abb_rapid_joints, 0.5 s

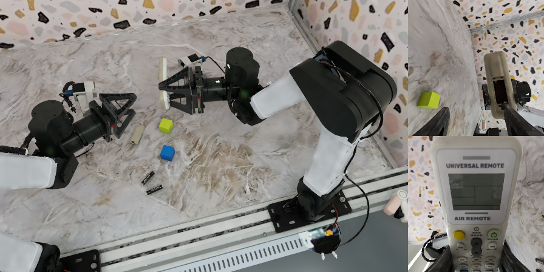R joints 23 101 37 62 -58 90, 308 -20 171, 17 99 -1, -2 -1 -100, 48. L joints -22 92 25 57 39 -71, 315 67 142, 49 -86 -14, -12 -23 97, 67. Camera -126 -4 698, 49 -12 -86, -25 -97 0
T_ROB_R: MoveAbsJ [22.8,101.1,36.9,61.8,-57.5,89.8], vmax, fine, tool0;
T_ROB_R: g_MoveTo 48.1;
T_ROB_L: MoveAbsJ [-21.6,92.0,24.6,56.8,38.6,-71.3], vmax, fine, tool0;
T_ROB_L: g_MoveTo 67.1;

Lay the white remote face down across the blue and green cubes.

T_ROB_R: g_MoveTo 4.2;
T_ROB_L: MoveAbsJ [-21.4,103.3,37.2,65.8,53.4,-90.3], vmax, fine, tool0;
T_ROB_L: g_MoveTo 74.3;
